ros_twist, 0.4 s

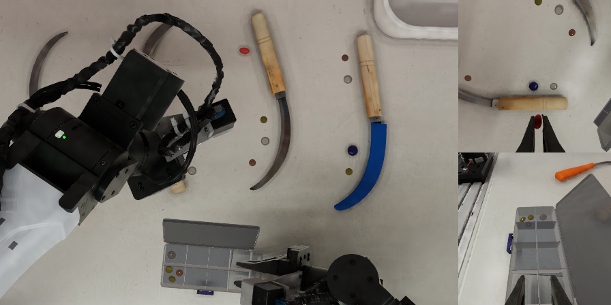R 141 -45 33, 9 88 -47, 100 -9 3, 25. L 319 60 89, 6 -26 -96, -91 -40 5, 8. Camera 277 0 676, 7 -3 -100, 0 -100 4

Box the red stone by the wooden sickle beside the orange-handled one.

right_twist: {linear: {x: 0.000, y: 0.000, z: 0.000}, angular: {x: 0.00, y: 0.00, z: 0.00}}
right_gripper: {position: 0.024}
left_twist: {linear: {x: -0.135, y: -0.020, z: 0.019}, angular: {x: 0.01, y: 0.00, z: 0.39}}
left_gripper: {position: 0.001}
